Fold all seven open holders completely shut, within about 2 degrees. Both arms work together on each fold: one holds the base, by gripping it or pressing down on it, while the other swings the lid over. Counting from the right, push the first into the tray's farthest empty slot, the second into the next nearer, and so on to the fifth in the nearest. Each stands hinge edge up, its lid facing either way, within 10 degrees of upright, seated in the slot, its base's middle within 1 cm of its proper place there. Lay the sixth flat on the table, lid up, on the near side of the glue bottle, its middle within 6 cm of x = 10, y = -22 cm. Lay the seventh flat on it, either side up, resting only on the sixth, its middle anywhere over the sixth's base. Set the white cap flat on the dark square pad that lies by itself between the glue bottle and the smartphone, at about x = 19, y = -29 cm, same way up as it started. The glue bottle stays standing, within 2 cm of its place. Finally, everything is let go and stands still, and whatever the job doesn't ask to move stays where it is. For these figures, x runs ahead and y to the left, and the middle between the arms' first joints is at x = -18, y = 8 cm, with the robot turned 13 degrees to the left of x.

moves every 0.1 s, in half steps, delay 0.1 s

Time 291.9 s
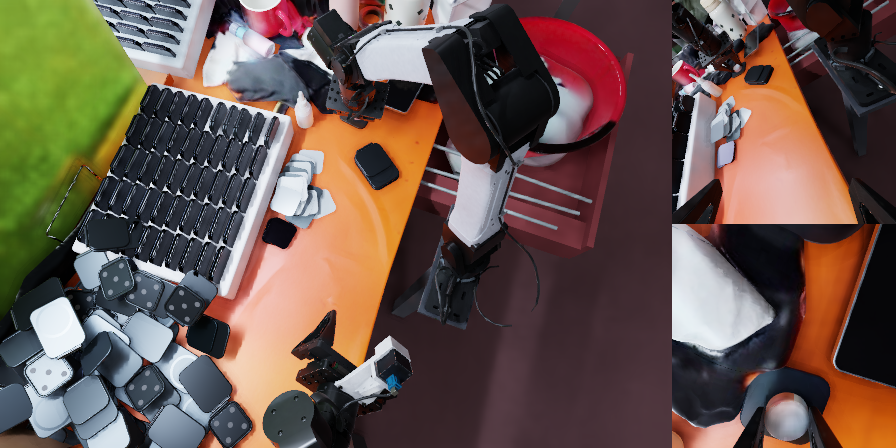C573 R513694365509596528597497476038 L508664257529551581570546446094

R501502494
R501486497
R501472497
R502448496
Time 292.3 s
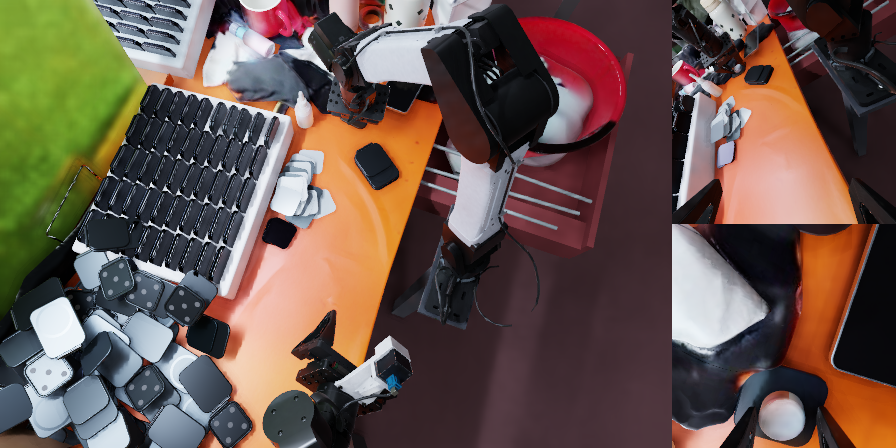C573 R513695365510596527597497476044 L508664257529551581570546446094

R501422497
R508394495502498503540
R517380489505498504540
R527390480502498503533
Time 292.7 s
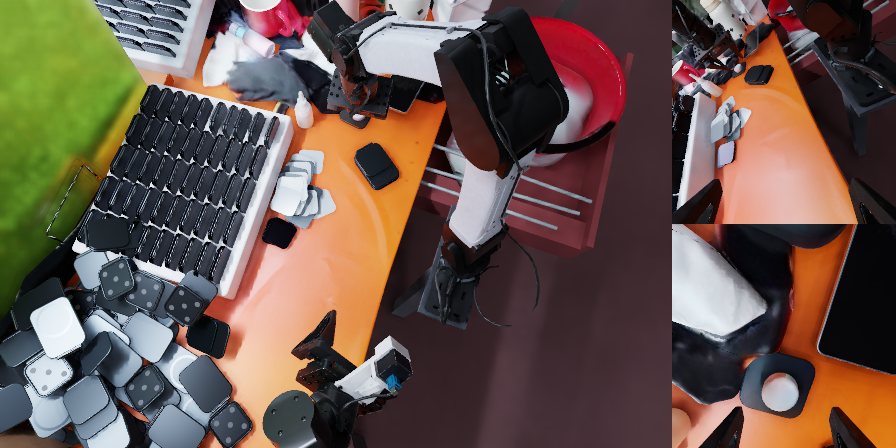C573 R514687364510596527597496476072 L508664257529551581570546446094

R536406472500498500512
R535426473497498499507
R529436474
R520446483
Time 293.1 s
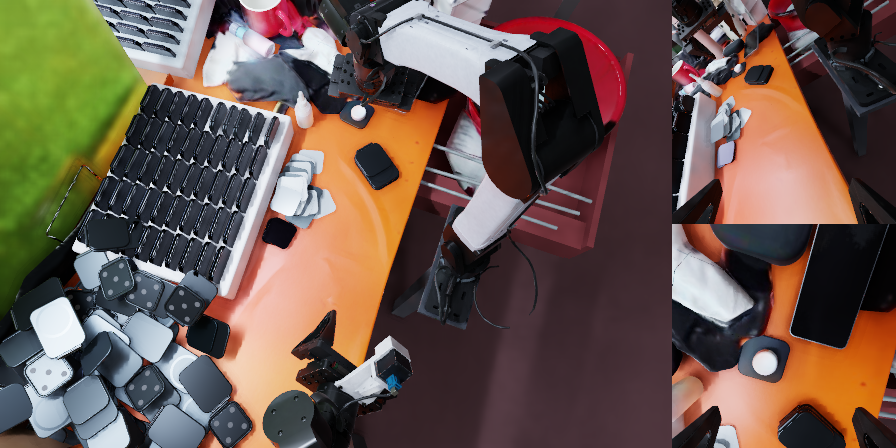C573 R519675361511596527597496475094 L508664257529551581570546446094

R513452487
R507460493
R502468496
R498470501503498505500
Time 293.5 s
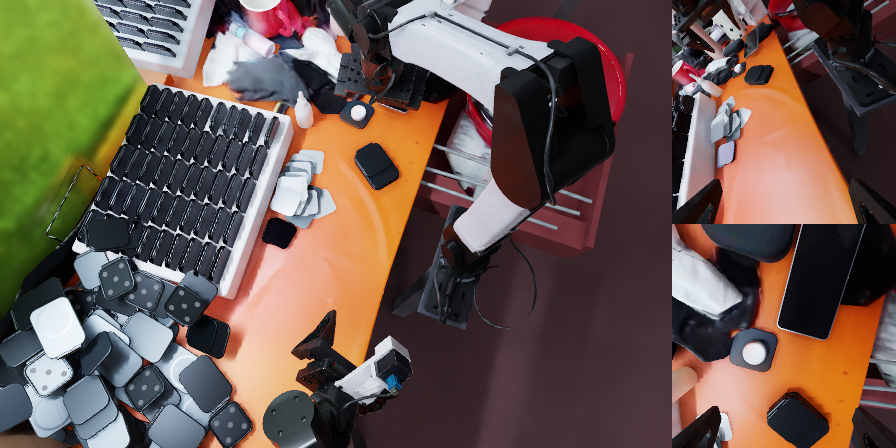C573 R521672359512596525597494476094 L508664257529551581570546446094

R497472502503498505500
R495472503503498505500
R495472503504498507500
R495476503504498507500
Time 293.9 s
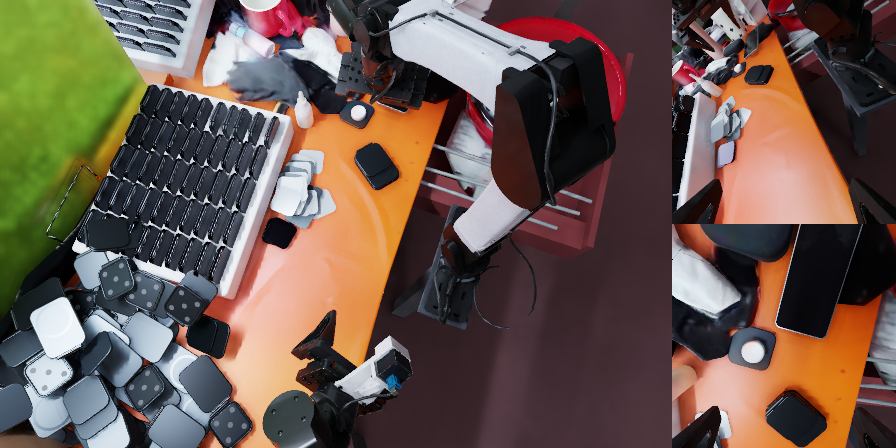C573 R521671359512596525597494476094 L508664257529551581570546446094

R498484501
R498494501
hold
hold
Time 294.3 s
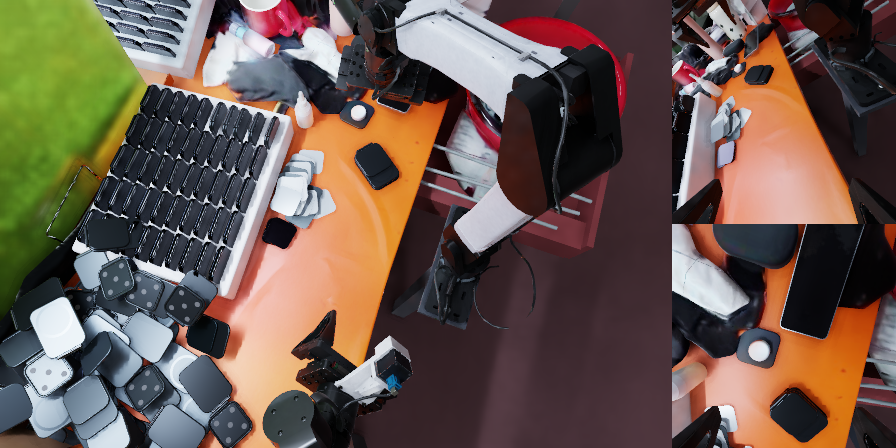C573 R521668359509596527597497476094 L508664257529551581570546446094

hold
hold
hold
hold
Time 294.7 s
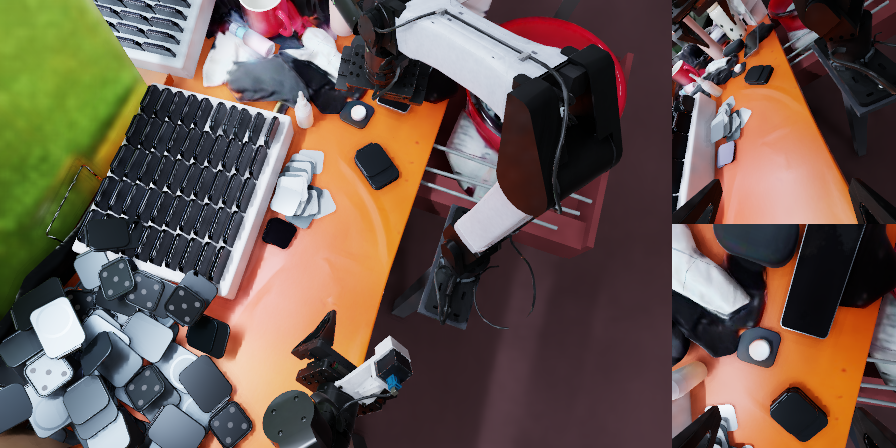C573 R521668359509596527597497477094 L508664257529551581570546446094

hold
hold
hold
hold
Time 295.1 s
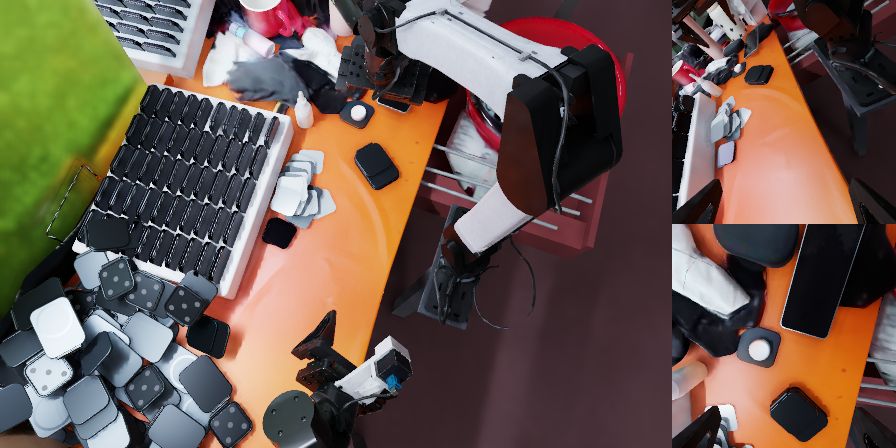C573 R521668359509596527597497477094 L508664257529551581570546446094

hold
hold
hold
hold
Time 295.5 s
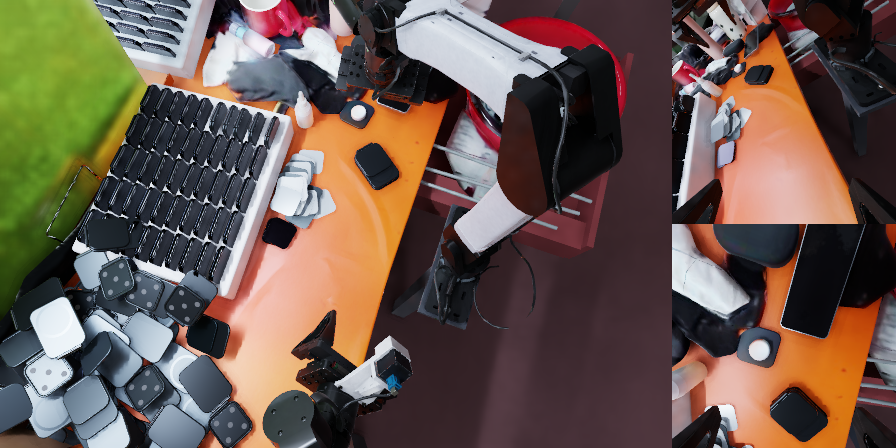C573 R521668359509596527597497477094 L508664257529551581570546446094

done
